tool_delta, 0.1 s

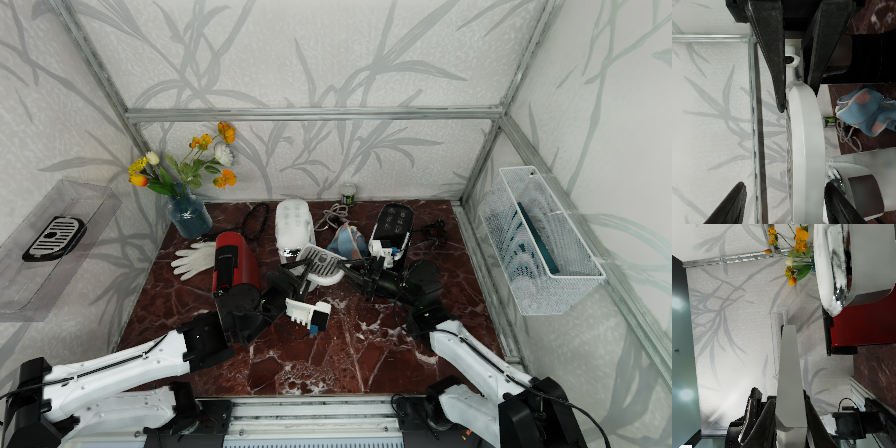R 11 611 377, -92 -3 39, -6 99 -8, 16. L -67 591 354, 61 15 78, -9 99 -11, 55. Camera 903, 0 77 64, 100 1 0

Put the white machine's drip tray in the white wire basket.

R497497499501498502484 L498504501498499500501
